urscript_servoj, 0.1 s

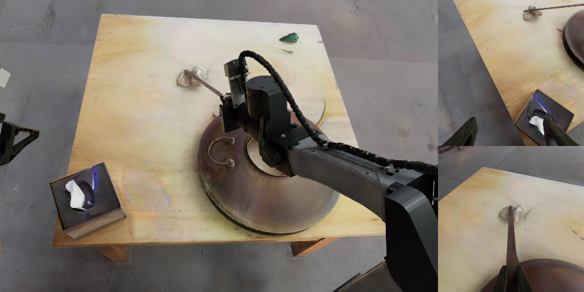R joints 26 98 57 13 3 2, 449 -90 157, 82 34 -46, 39 -92 0, 11. L joints 13 67 69 -55 28 31, 305 290 250, 62 -33 -71, -47 -88 0, 69. Camera 3 -1 704, 50 -10 -86, -5 -99 9
servoj([0.4583, 1.7036, 1.0009, 0.2273, 0.0548, 0.0279]) # right
rq_move(225) # right
servoj([0.2308, 1.1778, 1.2008, -0.9521, 0.4837, 0.5453]) # left
rq_move(66) # left

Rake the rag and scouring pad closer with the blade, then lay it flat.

servoj([0.4627, 1.5499, 0.8371, 0.2291, 0.0423, 0.0243]) # right
rq_move(255) # right
rq_move(63) # left
